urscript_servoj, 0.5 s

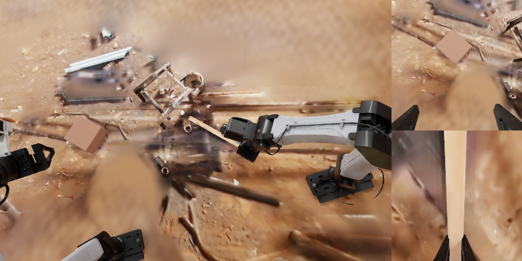R joints 54 98 56 -40 1 14, 185 -146 26, 10 11 -99, 65 -76 -1, 15. L joints 12 76 97 -82 7 12, 281 439 310, 49 -2 -87, -3 -100 0, 94. Camera 3 -18 855, 35 3 -94, -28 -95 -14
servoj([0.9484, 1.7048, 0.9806, -0.7021, 0.0204, 0.2383]) # right
rq_move(214) # right
servoj([0.2096, 1.3339, 1.6940, -1.4293, 0.1210, 0.2014]) # left
rq_move(1) # left

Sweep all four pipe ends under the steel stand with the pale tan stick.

servoj([0.9509, 1.7030, 0.9978, -0.7208, 0.0442, 0.2424]) # right
rq_move(254) # right
rq_move(0) # left
